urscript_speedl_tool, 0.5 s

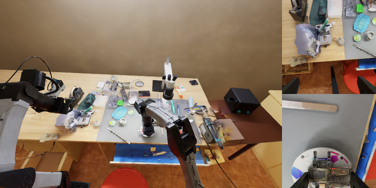R 75 754 413, 15 99 -3, 9 -4 -100, 64. L -369 494 383, 4 89 45, 100 0 -9, 92. Camera 798, 2 71 71, 100 -3 0

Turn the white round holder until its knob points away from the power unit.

speedl(in_tool([0.000, -0.001, 0.001, 0.00, 0.00, 0.00]), a=5) # right
rq_move(90) # right
speedl(in_tool([0.000, 0.000, 0.000, 0.00, 0.00, 0.00]), a=5) # left
rq_move(0) # left
